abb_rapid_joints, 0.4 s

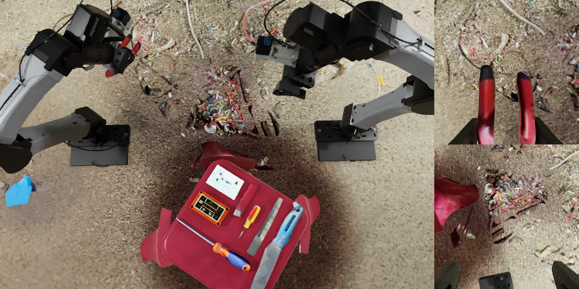R joints 75 78 101 -87 -2 -2, 66 -135 320, 8 42 -91, 98 -21 -2, 91. L joints -38 53 60 -66 -3 -4, 181 271 223, 43 -27 -86, -54 -84 -1, 54. Camera -255 21 1019, 21 0 -98, -2 -100 0
T_ROB_R: MoveAbsJ [75.3,78.3,100.5,-87.3,-1.9,-1.9], vmax, fine, tool0;
T_ROB_R: g_MoveTo 91.1;
T_ROB_L: MoveAbsJ [-37.5,53.4,60.1,-66.1,-2.5,-3.8], vmax, fine, tool0;
T_ROB_L: g_MoveTo 54.0;

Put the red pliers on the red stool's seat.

T_ROB_R: MoveAbsJ [69.8,80.3,102.7,-87.8,-0.1,0.0], vmax, fine, tool0;
T_ROB_R: g_MoveTo 91.9;
T_ROB_L: MoveAbsJ [-58.4,53.8,70.1,-72.4,-9.9,-15.2], vmax, fine, tool0;
T_ROB_L: g_MoveTo 12.4;
